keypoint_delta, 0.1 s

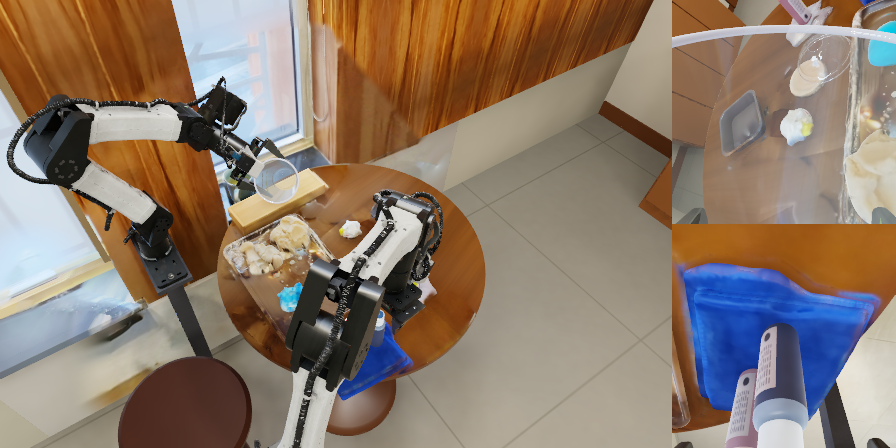R 80 828 483, -14 98 -14, 68 -1 -73, 79. L -129 778 791, 82 49 -30, -56 60 -57, 76. Camera 944, 0 76 65, 100 0 0

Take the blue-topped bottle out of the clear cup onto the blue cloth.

R501500501497500503503500496 L500500500505494505494506494
